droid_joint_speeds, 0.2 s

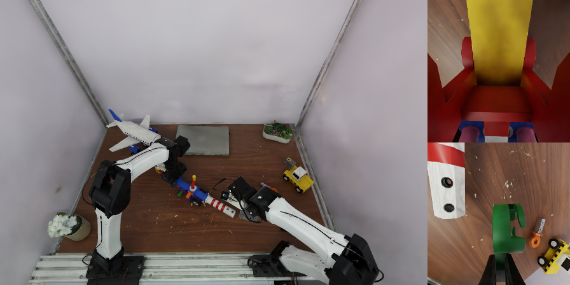R joints 41 64 44 -57 18 -29, 193 -203 109, 38 -8 -92, 85 -35 38, 11. L joints -30 118 92 -65 0 -88, 335 111 62, 0 1 -100, 85 -53 0, 52. Camera -120 -53 896, 63 -1 -78, -1 -100 1

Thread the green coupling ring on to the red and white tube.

[0.40, 0.10, 0.08, -0.30, 0.35, -0.14, 1.00, 0.00, 0.00, 0.00, 0.00, 0.00, 0.00, 0.60]
